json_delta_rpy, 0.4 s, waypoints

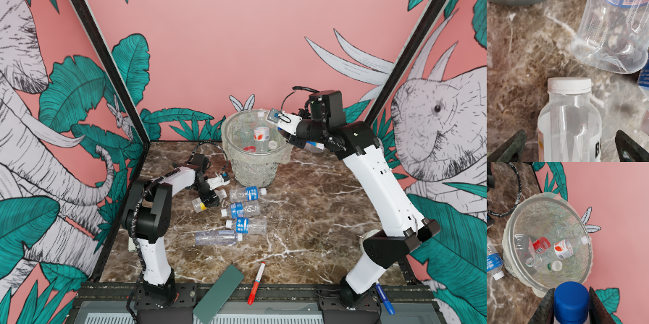R 408 -74 423, 72 46 -52, 69 -35 63, 29. L 374 184 45, 15 -30 -94, -87 -48 1, 82. Camera -118 50 884, 64 0 -77, 1 -100 1

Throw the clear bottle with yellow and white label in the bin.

{"right": {"position": {"x": 61.2, "y": 56.0, "z": 90.2}, "rotation": {"roll": 31.4, "pitch": -7.1, "yaw": -9.2}, "grip": 0.12}, "left": {"position": {"x": 6.3, "y": -8.4, "z": -16.3}, "rotation": {"roll": -0.1, "pitch": -0.7, "yaw": 0.7}, "grip": 0.90}}
